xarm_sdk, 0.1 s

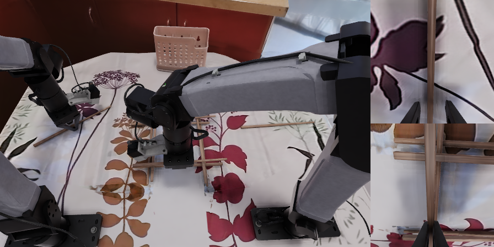R 149 -6 54, 0 -2 -100, 100 3 0, 6. L 300 323 17, -1 0 -100, -78 -63 1, 32. Camera -80 -2 545, 58 -4 -82, -4 -100 2
right.set_servo_cartesian([149.0, -6.5, 53.5, -179.8, 1.3, 91.5])
right.set_gripper_position(57)
left.set_servo_cartesian([300.4, 323.0, 17.0, 179.5, 0.4, -51.1])
left.set_gripper_position(296)

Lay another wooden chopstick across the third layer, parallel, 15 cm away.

right.set_servo_cartesian([153.2, 3.0, 38.6, -180.0, 0.7, 90.3])
right.set_gripper_position(0)
left.set_servo_cartesian([303.1, 323.0, 12.7, 179.9, 0.1, -52.5])
left.set_gripper_position(0)
